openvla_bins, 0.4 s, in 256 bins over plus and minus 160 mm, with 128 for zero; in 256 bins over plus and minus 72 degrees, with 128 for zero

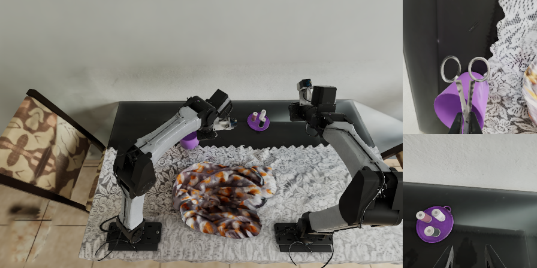R 376 -106 845, -2 -30 95, 100 -9 -1, 36. L 13 -15 842, 0 17 98, 9 98 -17, 9. Camera 869, -2 -51 -86

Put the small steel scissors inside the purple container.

128 128 128 128 128 128 99 90 92 116 119 123 163 0
